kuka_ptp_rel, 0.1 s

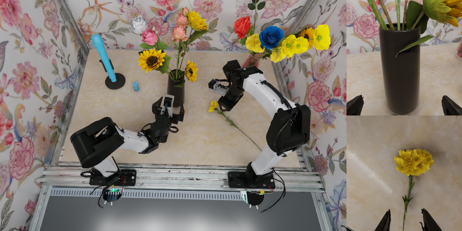R joints 18 99 81 -68 -3 -32, 312 -194 114, 6 8 -100, 77 -64 -1, 41. L joints -56 91 26 57 -43 -5, 306 55 150, 97 -22 -10, -23 -97 -1, 93. Camera -157 45 907, 46 0 -89, 2 -100 1

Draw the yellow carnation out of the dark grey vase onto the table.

R: PTP_REL {A1 -0.08, A2 -0.04, A3 0.02, A4 0.01, A5 0.09, A6 -0.01}
R: GRIP(41.9)
L: PTP_REL {A1 0.03, A2 -0.01, A3 -0.01, A4 0.01, A5 0.07, A6 0.01}
